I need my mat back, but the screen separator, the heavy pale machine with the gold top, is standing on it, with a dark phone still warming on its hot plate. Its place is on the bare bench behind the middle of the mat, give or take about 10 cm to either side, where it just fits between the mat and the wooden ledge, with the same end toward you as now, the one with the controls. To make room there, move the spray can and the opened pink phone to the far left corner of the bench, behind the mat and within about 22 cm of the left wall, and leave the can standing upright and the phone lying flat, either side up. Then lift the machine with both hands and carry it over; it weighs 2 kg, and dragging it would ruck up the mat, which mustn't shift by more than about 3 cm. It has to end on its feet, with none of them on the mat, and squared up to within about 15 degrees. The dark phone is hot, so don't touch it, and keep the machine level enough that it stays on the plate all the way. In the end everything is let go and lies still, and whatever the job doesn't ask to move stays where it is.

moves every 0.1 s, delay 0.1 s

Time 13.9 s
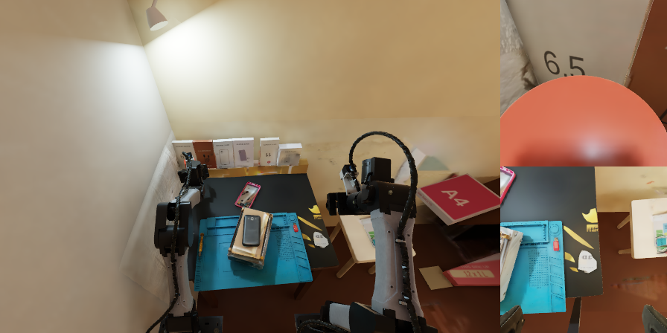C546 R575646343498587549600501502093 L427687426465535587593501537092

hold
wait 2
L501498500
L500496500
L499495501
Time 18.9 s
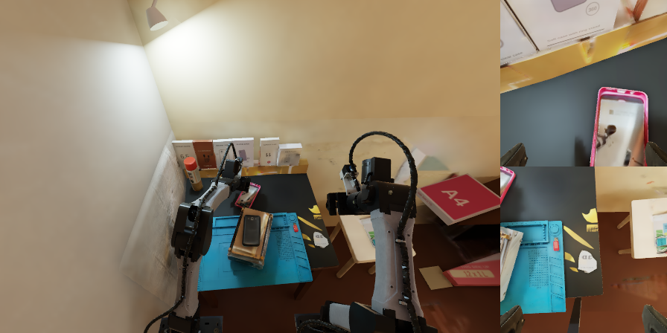C546 R575646343498587549600501502093 L486696412517572567596503472092

L519541488486509504500
L519541488487509503500
L516540486487508503500
L514538487488507503500
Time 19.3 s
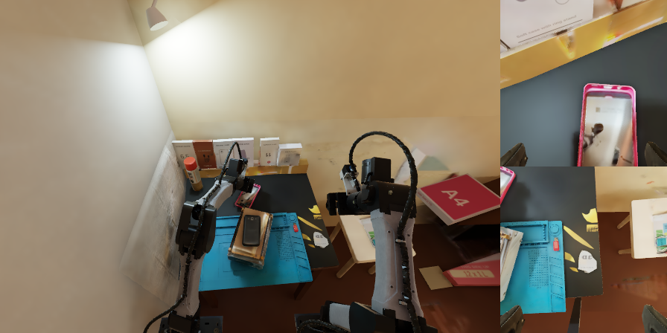C546 R575646343498587549600501502093 L491699412520576562594502466092

L512537488489506503500
L513536488489506503500
L512537488489506503500
L511536489489505503500
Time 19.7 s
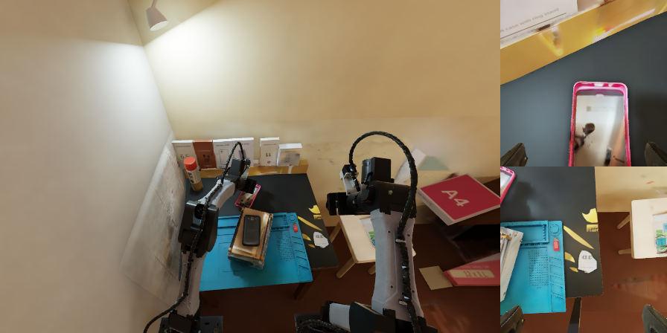C546 R575646343498587549600501502093 L494701412523578559593501463092

L508535488490504503500
L506533488491504503500
L504532488491503503500
L504532489491503503500
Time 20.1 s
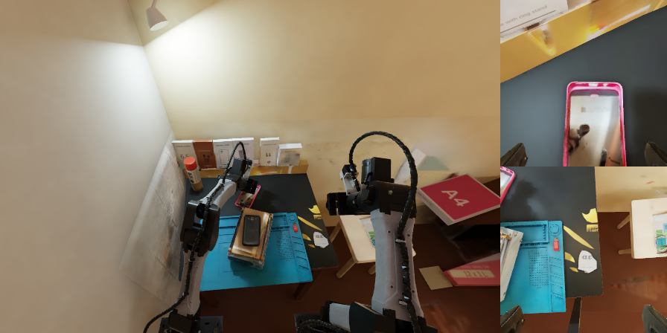C546 R575646343498587549600501502093 L495702412523579557592501461092

L503531489492503503500
L504531490492503503500
L503528490493502503500
L502520492494502502500
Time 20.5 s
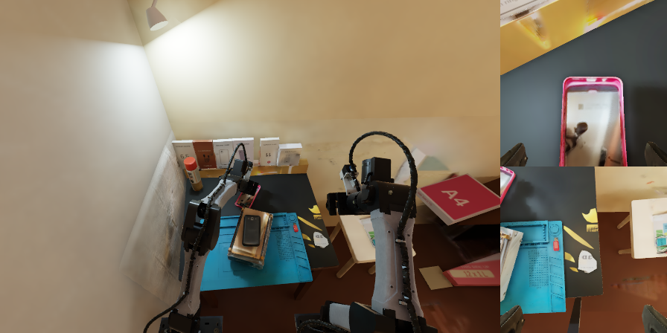C546 R575646343498587549600501502093 L496705411523580555592501460092

L501508495
hold
L499497502
L499496502
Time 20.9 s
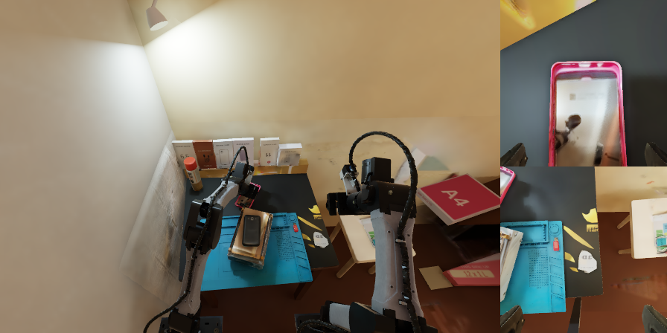C546 R575646343498587549600501502093 L497710409523584550591500458092

L499496502
L500497502
L500497502
L500497502
L500498501
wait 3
L501506502
L503512504
L504517506
L504521508501499500500
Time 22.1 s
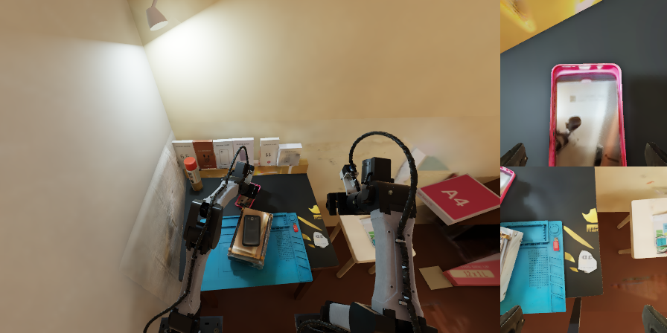C546 R575646343498587549600501502093 L497710409523583550591500458092

L503520507
L503516506
L503512505
L502511504
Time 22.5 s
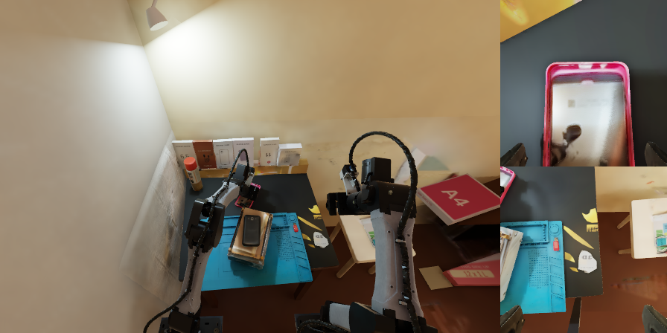C546 R575646343498587549600501502093 L497715410523584550591500458092

L502514502
L501517501
L500519499
L500519498
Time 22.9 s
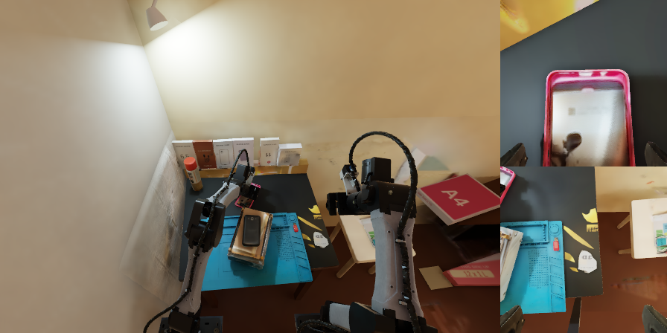C546 R575646343498587549600501502093 L498716412524582552591500458092

L499517497
L499516497
L499515496
L499515496
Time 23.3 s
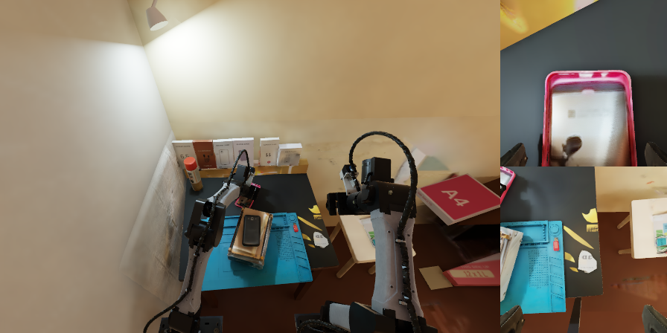C546 R575646343498587549600501502093 L498716412524582552591500458092

L499515496
L499513496
L499509498
L499503500
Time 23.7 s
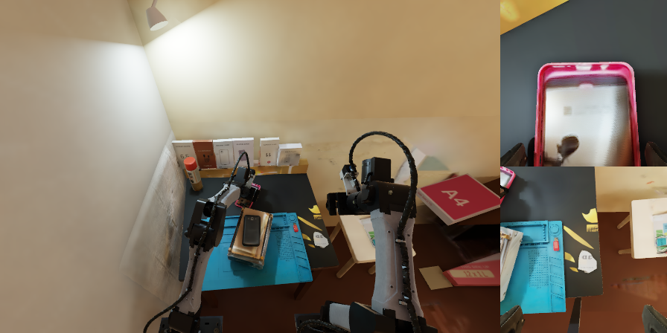C546 R575646343498587549600501502093 L498720411523583550591500458092

hold
L499498501
hold
hold
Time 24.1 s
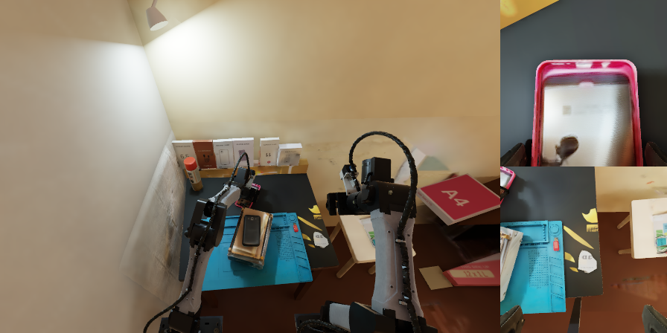C546 R575646343498587549600501502093 L498720411523583551591500459092

hold
hold
L500499500500500500460
L500499500500500500460
L499499500500500500460
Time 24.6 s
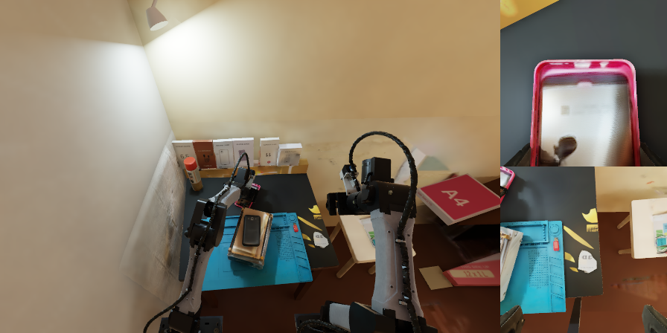C546 R575646343498587549600501502093 L498720411523583551591500459077

L500499500500500500460
L500499500500500500460
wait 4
L499485500
L498471500500498500490
L484466499500494500490
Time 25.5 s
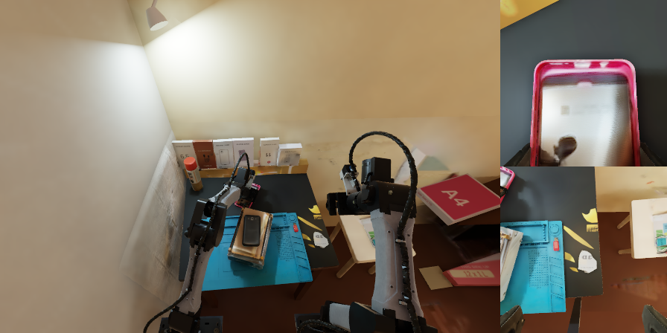C546 R575646343498587549600501502093 L498720411523583551591500459078

L471461499500490500490
L471461500502491499490
L461467502503488499490
L456475502504487499490
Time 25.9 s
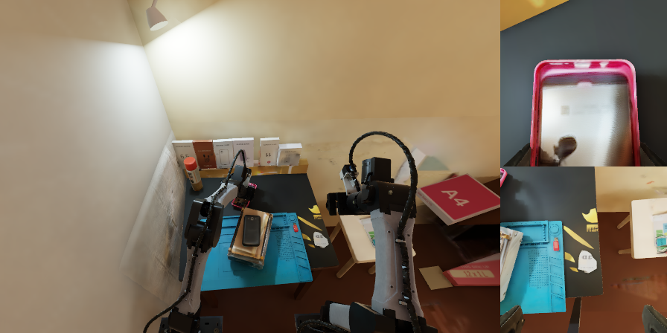C546 R575646343498587549600501502093 L492716409519585549594500465078

L454482500504486499490
L453481502505486499490
L453477507507485499490
L454472510509486499490
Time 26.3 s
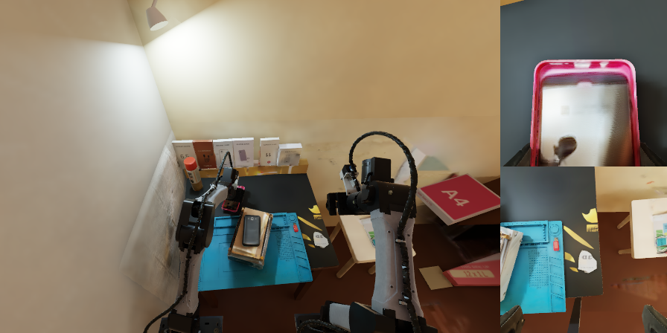C546 R575646343498587549600501502093 L477718406511587548598500478078

L454471510509485499490
L454473509509486500490
L456475508508486500490
L469476508508490500490
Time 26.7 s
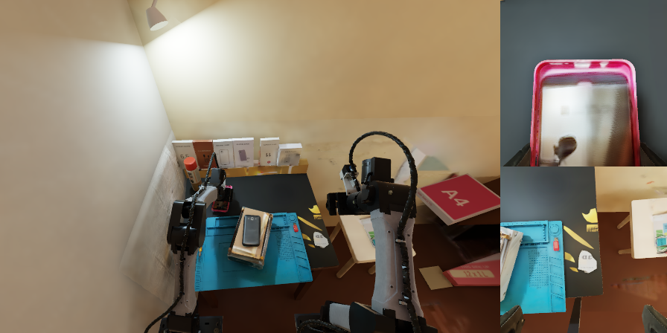C546 R575646343498587549600501502093 L463718405504587550600500493078

L474481508507491500490
L480484508507493500490
L481486508507494500490
L484489508507495500490
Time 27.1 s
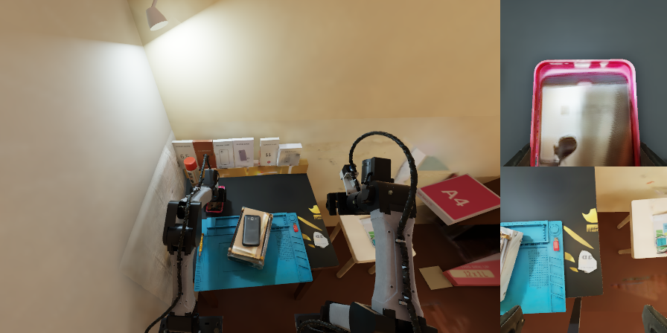C546 R575646343498587549600501502093 L455719405499586550600501501078

L488491509507496500490
L493492508507498500490
L495495507506498500490
L495496506504499500490
